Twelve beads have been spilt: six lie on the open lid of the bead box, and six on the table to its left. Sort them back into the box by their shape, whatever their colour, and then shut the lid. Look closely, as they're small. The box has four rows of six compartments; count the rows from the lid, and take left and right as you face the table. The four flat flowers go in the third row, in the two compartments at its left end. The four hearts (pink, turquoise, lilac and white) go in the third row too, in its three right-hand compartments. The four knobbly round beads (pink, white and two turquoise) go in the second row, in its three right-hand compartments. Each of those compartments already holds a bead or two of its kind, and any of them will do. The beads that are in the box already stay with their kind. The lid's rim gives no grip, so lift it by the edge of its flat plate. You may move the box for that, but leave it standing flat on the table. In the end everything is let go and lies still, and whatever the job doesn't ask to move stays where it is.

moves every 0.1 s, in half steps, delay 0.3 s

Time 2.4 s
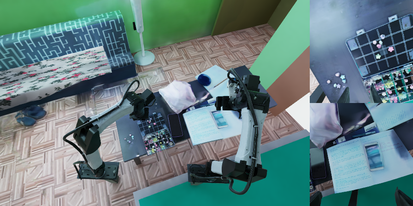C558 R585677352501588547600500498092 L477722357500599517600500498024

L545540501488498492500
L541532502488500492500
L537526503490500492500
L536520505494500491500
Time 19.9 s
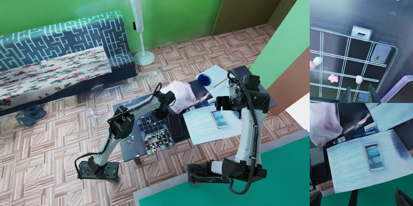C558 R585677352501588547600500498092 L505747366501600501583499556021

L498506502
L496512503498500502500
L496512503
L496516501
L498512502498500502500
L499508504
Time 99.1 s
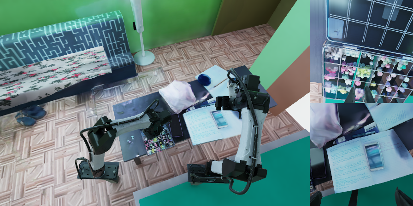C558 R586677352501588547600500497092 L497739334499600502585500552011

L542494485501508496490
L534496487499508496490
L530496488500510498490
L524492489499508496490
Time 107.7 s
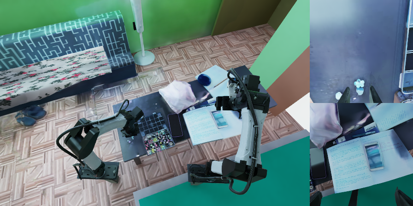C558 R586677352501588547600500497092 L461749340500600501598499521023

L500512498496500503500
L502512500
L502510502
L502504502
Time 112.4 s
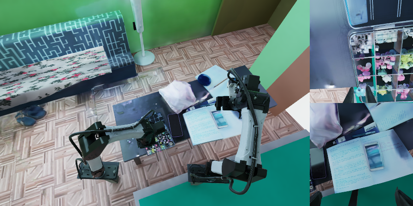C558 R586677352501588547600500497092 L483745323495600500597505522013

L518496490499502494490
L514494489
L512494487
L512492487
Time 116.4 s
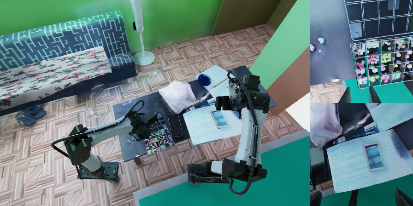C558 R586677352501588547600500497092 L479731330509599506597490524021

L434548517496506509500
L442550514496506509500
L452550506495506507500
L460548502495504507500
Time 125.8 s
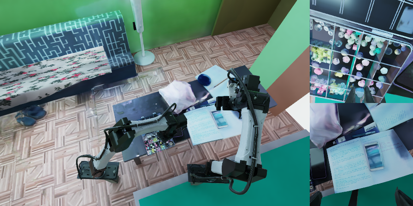C558 R586677352501588547600500497092 L513745332497600500581502558010

L502496502
L502496502
L502496502
L502496502
L502496502
L504496501
L504496501
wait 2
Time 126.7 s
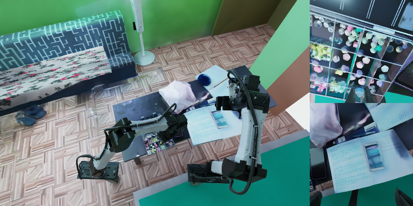C558 R586677352501588547600500497092 L513745332498600500581502558010

hold
L500500500500500500514
L500500500500500500514
L500500500500500500511
hold
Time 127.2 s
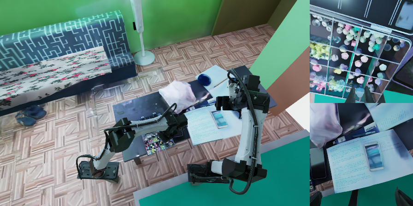C558 R586677352501588547600500497092 L514744332498600500581501558011

hold
hold
L509476506505500493500
L520452510507500484500
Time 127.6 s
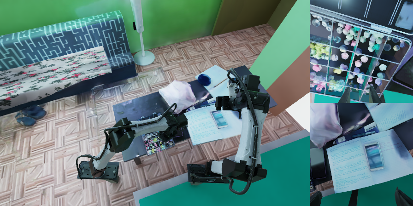C558 R586677352501588547600500497092 L514744332498600500581501558022

L510434508507498486500
L495420505506496489500
L466418503506492491500
L442422506506490489500
L425440505503488493500
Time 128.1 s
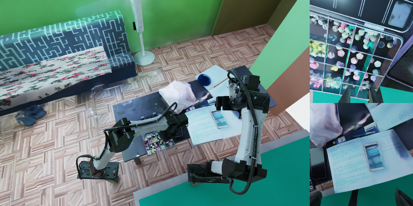C558 R586677352501588547600500497092 L515742332500600501581499558022

L409462504502488498500
L401480506500486500500
L395484505500486500500
L428484507502490500500
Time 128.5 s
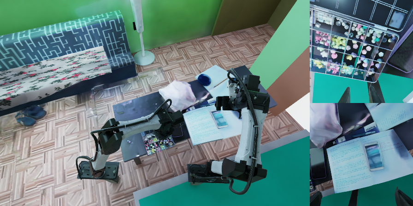C558 R586677352501588547600500497092 L507731331504600503579495561022

L428490507502490500500
L417498503500492500500
L396502503500490500500
L427496505502494498500
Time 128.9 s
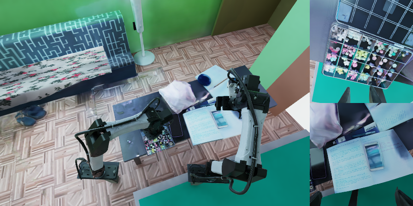C558 R586677352501588547600500497092 L496729331504600503576495565022

L429500502502494498500
L418512500500494500500
L408514498500492502500
L408518498502490500500
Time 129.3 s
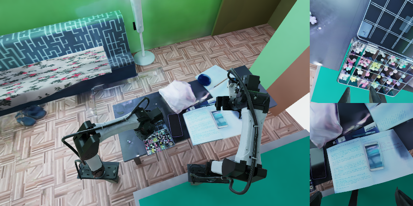C558 R586677352501588547600500497092 L484730332504600503572495569022

L410524498502490500500
L414532497500488502500
L424536497500488502500
L440536496500488502500
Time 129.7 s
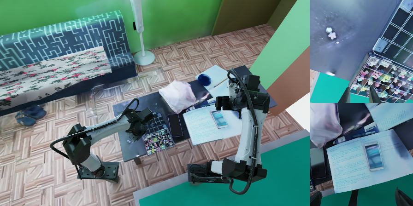C558 R586677352501588547600500497092 L471733332504600503567495574022

L448536494498488502500
L458534494500486502500
L462534495500486502500
L468528494500484502500
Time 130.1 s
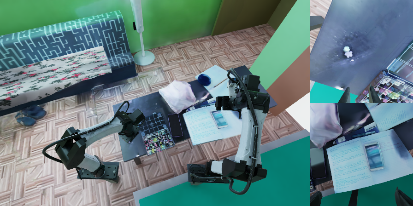C558 R586677352501588547600500497092 L463738332503600503563495578022

L473526495500480502500
L476518495500484502500
L476518495498486502500
L477520497498486502500
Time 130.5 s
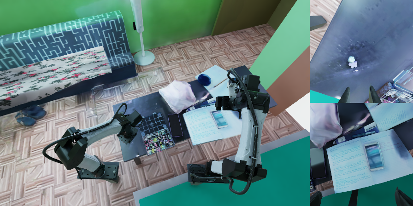C558 R586677352501588547600500497092 L461742332503600503559495581022

L477522497498488502500
L476524493499490504500
L478526492497492505500
L478528490497494505500
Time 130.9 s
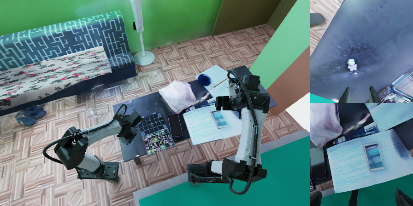C558 R586677352501588547600500497092 L461744332504600505555494584022

L478524490497494505500
L476520491497496505500
L478516492497496505500
L478514492497496505500
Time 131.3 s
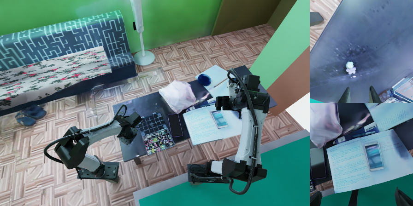C558 R586677352501588547600500497092 L461746332504600505554494584022

L478514492497496505500
L478514492497496505500
L482510493
L489506498
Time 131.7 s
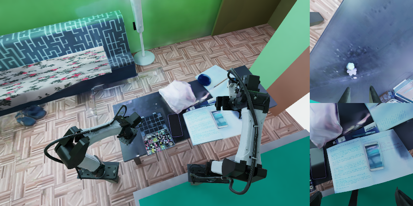C558 R586677352501588547600500497092 L460746332504600504553494584022

L494502501
hold
hold
hold
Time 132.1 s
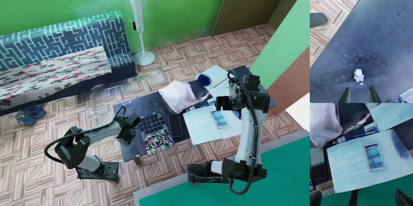C558 R586677352501588547600500497092 L458748331502600503552496585022

hold
L498504500500500502500
L496510501499500504500
L496510499
L498514498495500505500
L498518498495500505500
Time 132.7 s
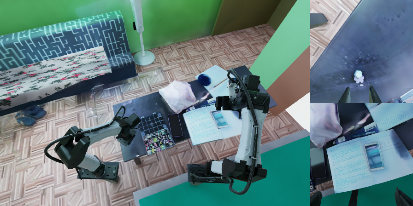C558 R586677352501588547600500497092 L458748331502600503552496585022

L500522500495500505500
L500520500495500505500
L498514498495500505500
L500508498
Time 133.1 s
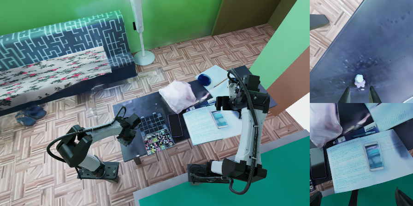C558 R586677352501588547600500497092 L458750331500600502552498585022

L502504502
hold
hold
hold
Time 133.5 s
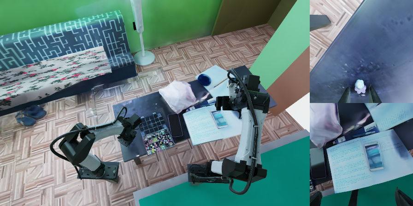C558 R586677352501588547600500497092 L457752331498600500552501585022

hold
L502502502500500500485
L502502502500500500485
L500502500498500500493
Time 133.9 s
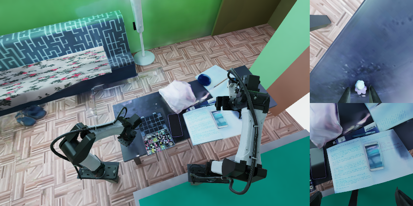C558 R586677352501588547600500497092 L457752331498600500552501585022

L500502500498500500495
L500500500498500500495
L500502500498500500495
L508478509509500492490
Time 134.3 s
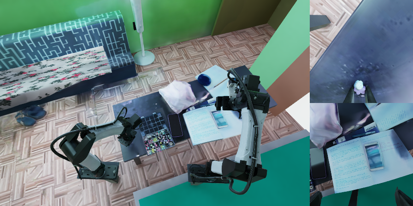C558 R586677352501588547600500497092 L457752331498600500552501585013

L515454515517500484490
L523436512515502485490
L527424505512506489490
L552434496507510493490
L580442490507514493490
L585450485505512493490
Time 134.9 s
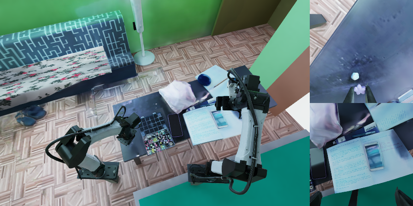C558 R586677352501588547600500497092 L458747332501600504552496585013

L585466479502510498490
L587476474502510500490
L571482479502508498490
L564486483502510498490
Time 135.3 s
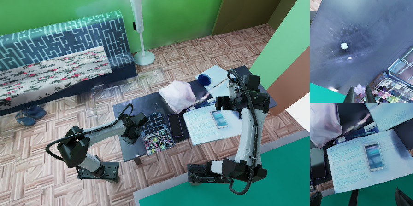C558 R586677352501588547600500497092 L470740329502600504559495580013

L563486481502512500490
L567490478500516500490
L561492479500516500490
L552494483500518498490
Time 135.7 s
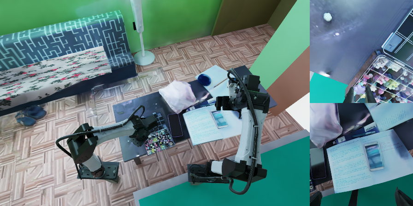C558 R586677352501588547600500497092 L480739326501600503565497576013

L546496485500518498490
L532492487500516498490
L528494488498518498490
L526496489498520498490
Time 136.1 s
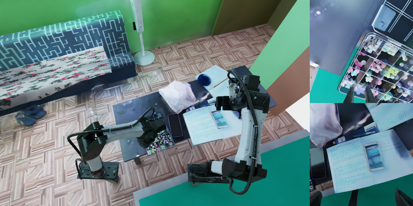C558 R586677352501588547600500497092 L487741324499600502569499572013

L526494489500518498490
L522496487500518498490
L518496490499516496490
L516500491499514496490
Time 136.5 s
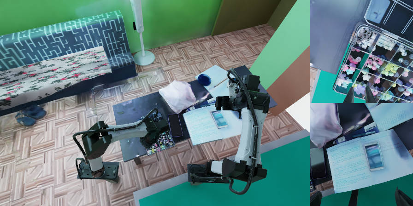C558 R586677352501588547600500497092 L490743324497600501574501568013

L516502491499512496490
L514504491499510496490
L514504491499508496490
L510502490499508496490
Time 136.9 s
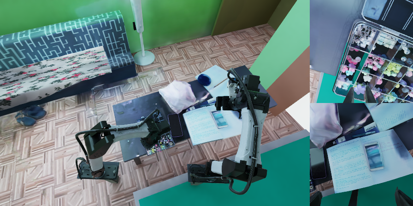C558 R586677352501588547600500497092 L490744323496600501576502565013

L510500488499506496490
L507498486499506496490
L505498487498506498490
L503498485498506498490
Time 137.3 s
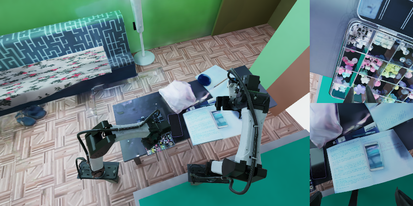C558 R586677352501588547600500497092 L491745324497600501577502564013

L503498485498506498490
L503498487498506498490
L502498491
L501498494
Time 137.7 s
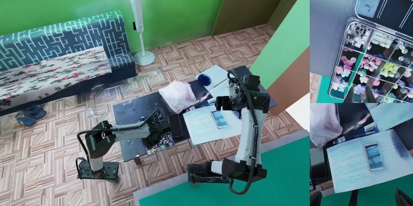C558 R586677352501588547600500497092 L492745323497600501577501564013

L499498496
hold
hold
L500496500
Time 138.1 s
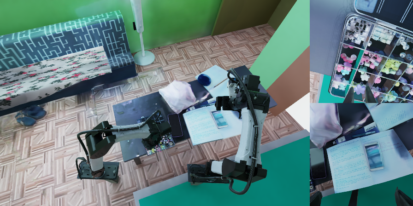C558 R586677352501588547600500497092 L492745322497600501578501562013

L500496500
L500496502
L502494502
L502496502
L502496502
L502496502502500498514
L502496502502500498508
L500496500502500498505
L500500500
hold
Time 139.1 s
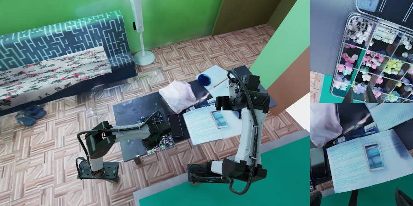C558 R586677352501588547600500497092 L492745322498600501578501562019

hold
hold
L511482504503500493500
L522460510505500487500
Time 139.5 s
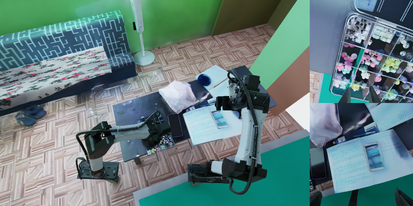C558 R586677352501588547600500497092 L492744322499600501578500562021

L513442512505504487500
L499432515504508491500
L474440522505512493500
L453450530505514493500
L435464534504514497500
L416486529501516504500
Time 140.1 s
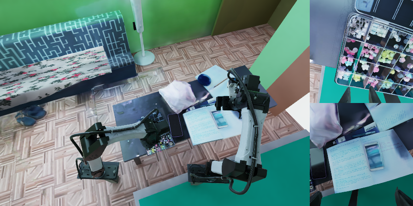C558 R586677352501588547600500497092 L491737322503600503581496559021

L413500526501518504500
L409504527499518504500
L411508526501522504500
L413514526501524504500
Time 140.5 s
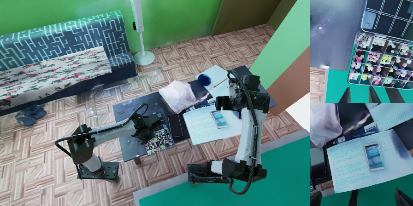C558 R586677352501588547600500497092 L482732326506600504584493554021

L434514517499522504500
L444518517501522504500
L449524519500524502500
L446530517501526504500
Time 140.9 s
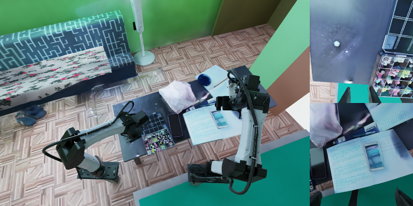C558 R586677352501588547600500497092 L467733329504600504588495547021

L454532515501528504500
L466532511501530504500
L471530510501528504500
L479526508501528504500
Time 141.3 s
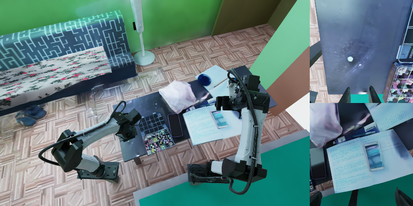C558 R586677352501588547600500497092 L458738332504600504593495535021

L483524508501526504500
L487518507501518504500
L487518507501514504500
L489520506501512504500
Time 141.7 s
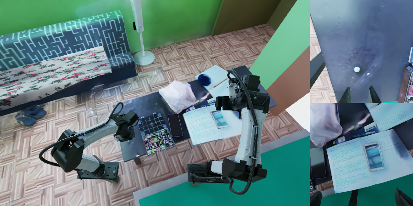C558 R586677352501588547600500497092 L456742332504600504597495523021

L489520506499506504500
L489520506
L489522506
L486524503497498507500
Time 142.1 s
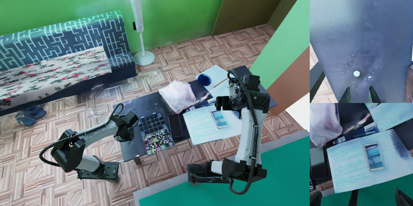C558 R586677352501588547600500497092 L456744332505600505599494513021

L486520503495498507500
L487516505497498505500
L489514504497496505500
L487512505497496505500
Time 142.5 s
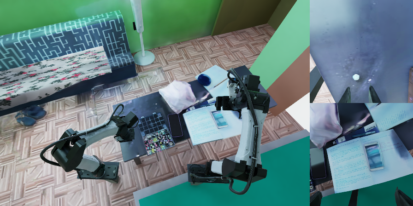C558 R586677352501588547600500497092 L456746332505600505599494512021

L489510504497496505500
L489510504497496505500
L491508504
L495504503
